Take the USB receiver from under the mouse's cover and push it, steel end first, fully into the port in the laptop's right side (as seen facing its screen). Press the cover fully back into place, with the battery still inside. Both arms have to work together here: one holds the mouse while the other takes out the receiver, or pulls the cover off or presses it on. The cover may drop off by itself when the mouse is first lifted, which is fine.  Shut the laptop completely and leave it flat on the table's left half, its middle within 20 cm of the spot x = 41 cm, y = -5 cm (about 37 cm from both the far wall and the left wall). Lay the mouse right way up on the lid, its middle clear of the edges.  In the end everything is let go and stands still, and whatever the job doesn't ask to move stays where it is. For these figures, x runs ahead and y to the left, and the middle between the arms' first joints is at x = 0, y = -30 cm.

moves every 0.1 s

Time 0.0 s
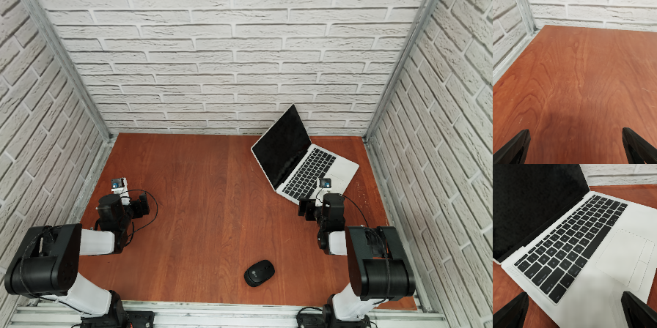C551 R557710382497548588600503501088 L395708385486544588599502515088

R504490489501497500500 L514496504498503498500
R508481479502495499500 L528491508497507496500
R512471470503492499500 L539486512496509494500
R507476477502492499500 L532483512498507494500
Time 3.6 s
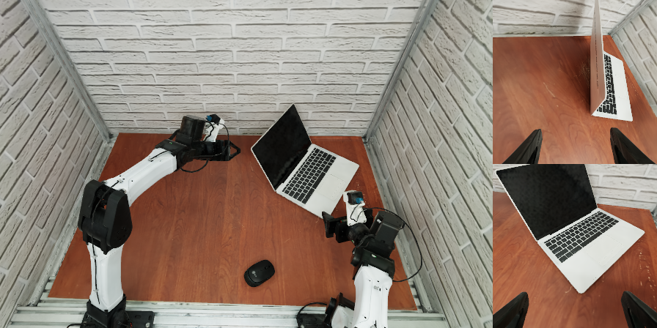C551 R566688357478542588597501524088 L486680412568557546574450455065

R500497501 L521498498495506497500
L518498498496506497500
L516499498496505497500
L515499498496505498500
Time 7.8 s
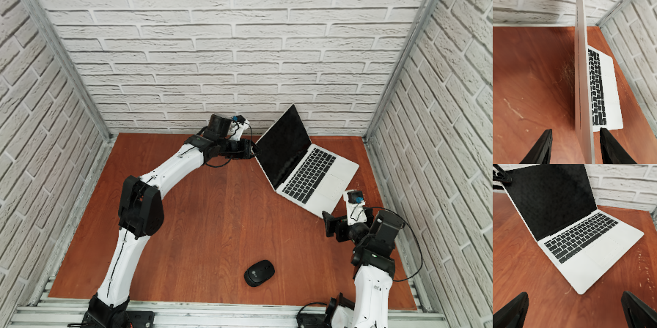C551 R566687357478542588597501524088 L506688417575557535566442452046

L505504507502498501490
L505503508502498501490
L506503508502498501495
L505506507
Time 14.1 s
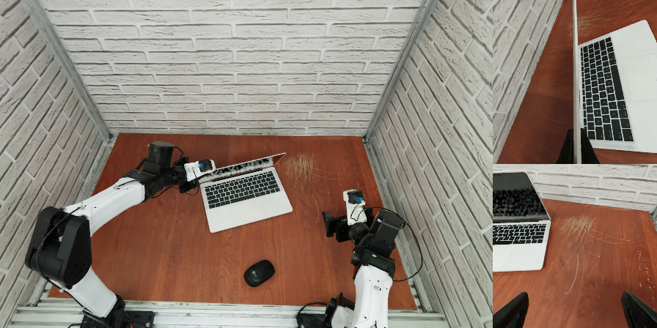C551 R566687357478542588597500524088 L464684392566557549521548415004

L446505499526515510497
L445507500527515509497
L444508501527514509497
L445511502527513508497
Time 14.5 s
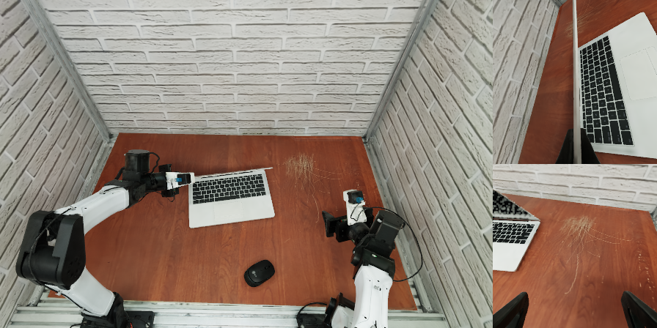C551 R566687357478542588597500524088 L450688390573548548509563423004

L446513504527512508497
L460510505522509507497
L464512506521509506497
L464514506520507506497
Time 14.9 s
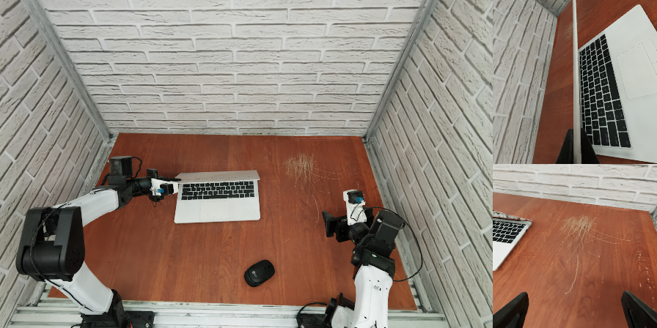C551 R566687357478542588597500524088 L441692390579541545501573432005

L463515506520507506497
L468512506516503506497
L470511507515501506497
L471511507513499506497
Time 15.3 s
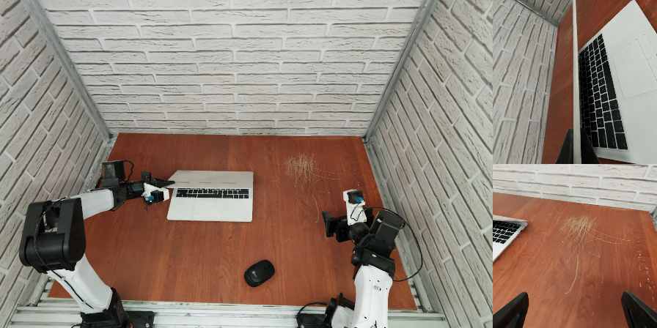C551 R566687357478542588597500524088 L435695389583535543497580440004

L472511507512499506497
L473510508511498506497
L474509508510498506497
L475509508509497505497
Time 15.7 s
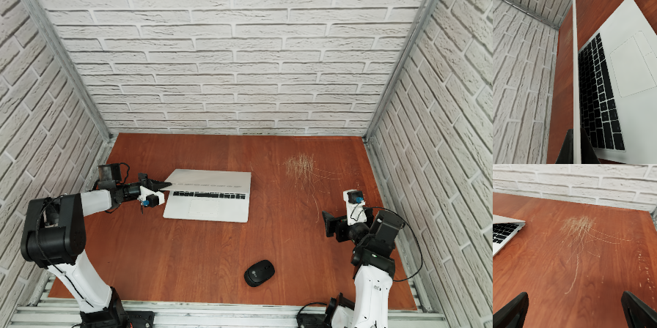C551 R566687357478542588597500524088 L432697389585532542495584446005

L475509508508497505497
L475508509507497505497
L476507509506496505497
L478505509505495505497
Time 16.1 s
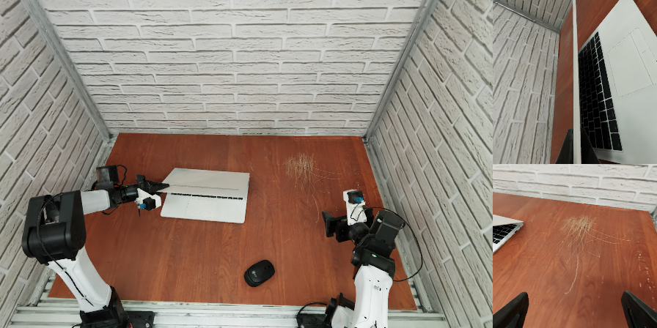C551 R566687357478542588597500524088 L430699389586530541494587450005

L481504509504494505497
L482503509503494505497
L482503509503494505497
L482503509503494505497
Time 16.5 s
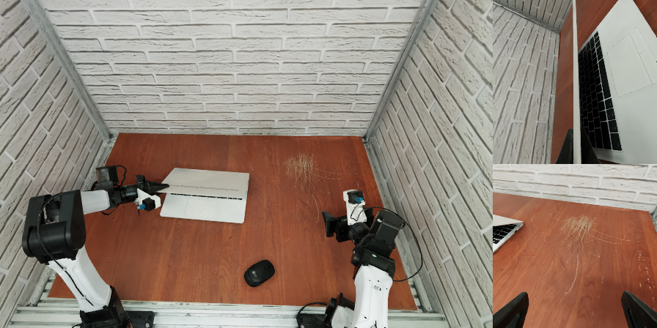C551 R566687357478542588597500524088 L430699389586529541494587451005

L482503509503494505497
L482502509502494505497
L482502509502494505497
L482502509502494505523
L483502509502494505523
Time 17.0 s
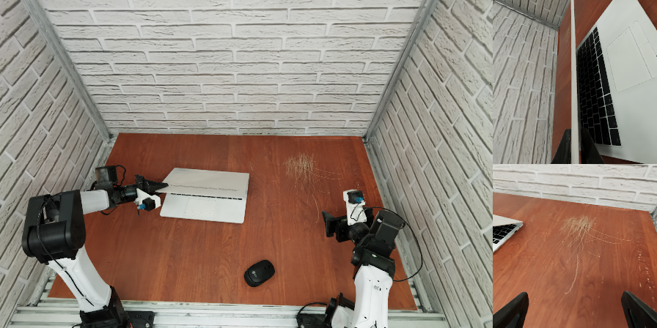C551 R566687357478542588597500524088 L427700391584532545492587451018

L485501508502495504517
L499497500
L506495496500503497500
L509494495500504496500
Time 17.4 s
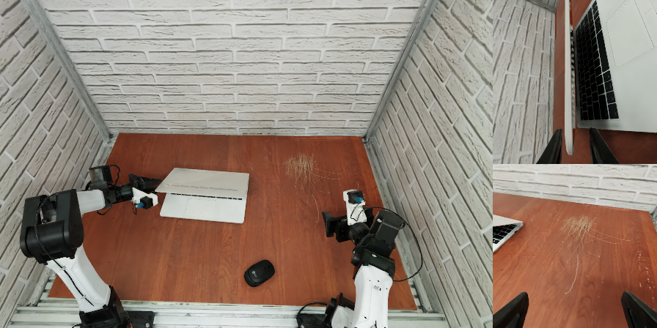C551 R566687357478542588597500524088 L422702393579536550491587452026

L500487485500498499500
L490482476499491502500
L484474467497486503500
L480466467496483504500
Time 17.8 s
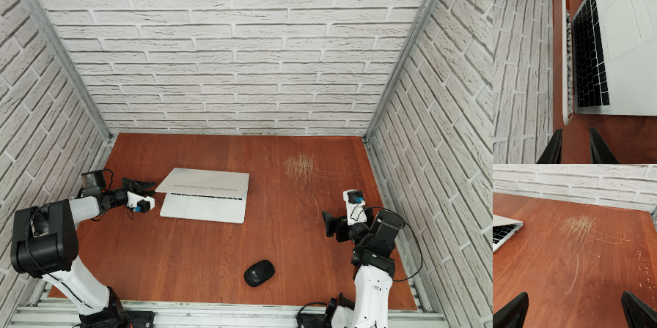C551 R566687357478542588597500524088 L417698388570541559490587452026

L493466477489485500491
L506472483480486496491
L516480489474487492488
L523481492472488490492
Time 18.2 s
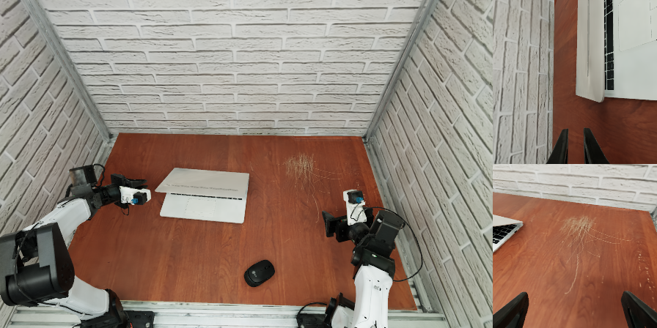C551 R566687357478542588597500524088 L414689387557550564497580440013

L532494496472488490495
L538508498471487489500
L541521500472487490500
L540528504473486490500
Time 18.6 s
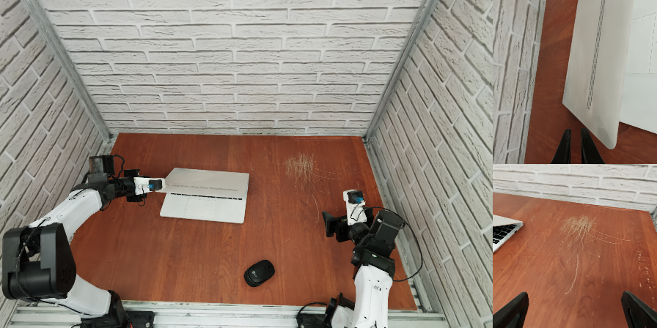C551 R566687357478542588597500524088 L424692389553563557508563423010

L530522503479488491500
L521520498480488492500
L515520492479487491500
L513526485476487491500
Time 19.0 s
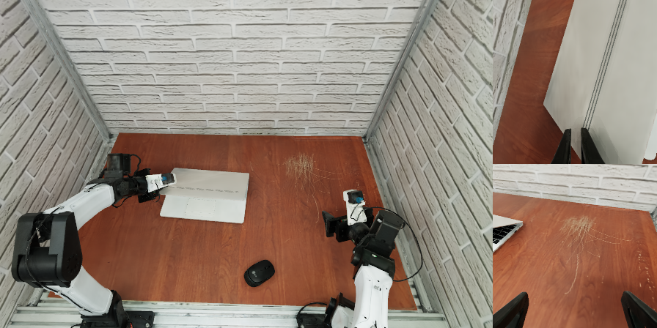C551 R566687357478542588597500524088 L427700391547571553522548415010

L513532478472487490500
L512535473471487490500
L512535472470487491500
L512533474473489491500
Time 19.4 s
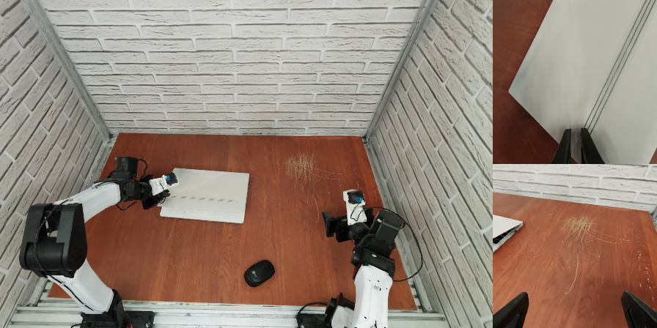C551 R566687357478542588597500524088 L427710388543580542537527411010

L512530477477491492500
L513520481483494493500
L513516484486496493500
L514513486488497493500
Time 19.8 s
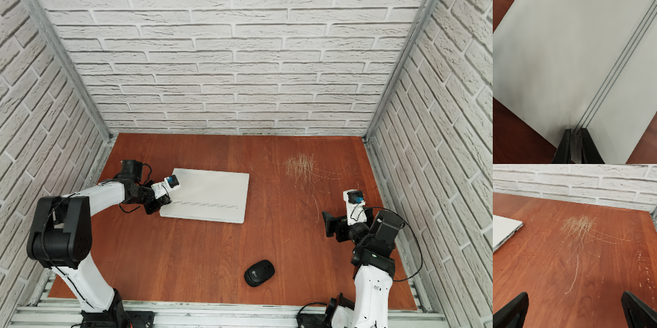C551 R566687357478542588597500524088 L427718386542584534545514412010

L513513487489498493500
L513509487491499494500
L513512485490500495500
L513515483489500495500
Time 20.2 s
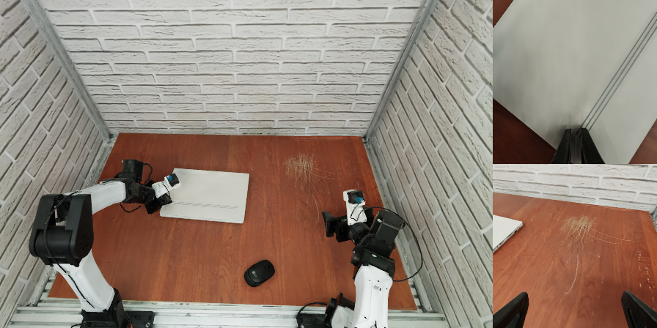C551 R566687357478542588597500524088 L427718387543584534548511413010

L512518483488500495500
L512521481488499495500
L511523479487499496500
L510523477487500497500
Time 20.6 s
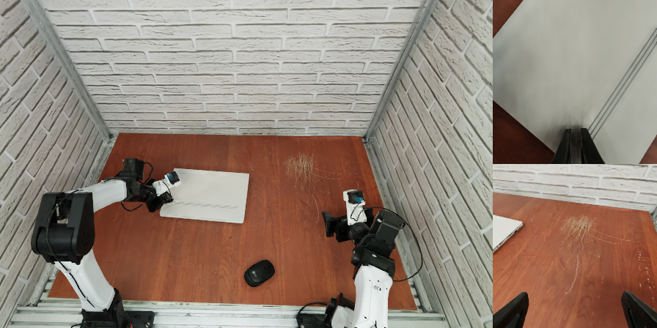C551 R566687357478542588597500524088 L428718388544583535549510413010

L510523476487500497500
L509522475487501498500
L509522475487501498500
L509522475487501498500
L509522475487501498500
L509522474487501498500
L509522474487501498500
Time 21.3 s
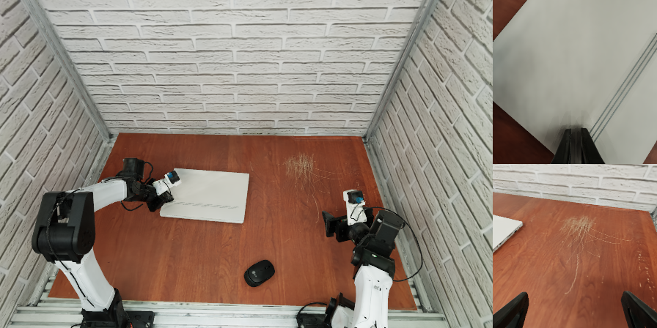C551 R566687357478542588597500524088 L428718389545582535550509414010

L515505469487501499513
L520487464486501500513
L531474455485501501521
L538460451486501501514
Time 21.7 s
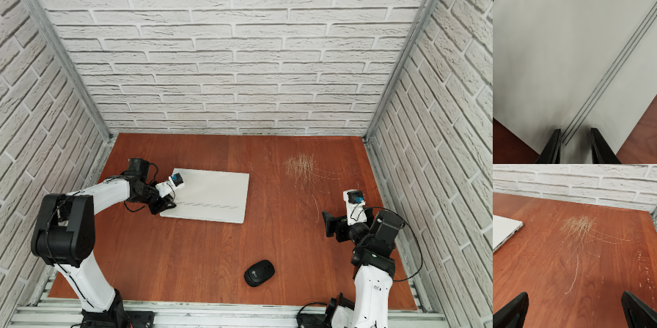C551 R566687357478542588597500524088 L432717382541587527549504413032

L542460456492500500516
L542467460494499499510
L541480459494498499505
L528492466493497498500
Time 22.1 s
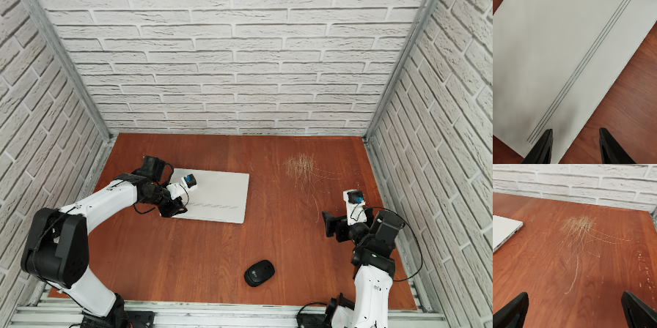C551 R566687357478542588597500524088 L444707374538589525548504412045

L527496464493497498508
L529496464494497498508
L536494460495498499500
L531492467496499498500
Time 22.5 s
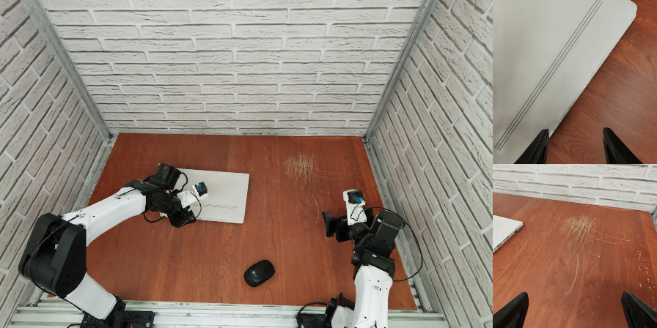C551 R566687357478542588597500524088 L453708365535591522548503413052

L529493468495498498508
L529494466495497498508
L535494460495497499500
L528493465495498498500
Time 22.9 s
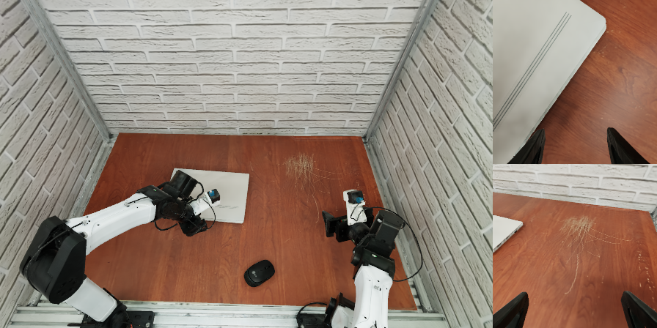C551 R566687357478542588597500524088 L462707358533592521549503413059

L526494467495497498508
L526494466495497499508
L533493462495497499500
L528492468496499498500
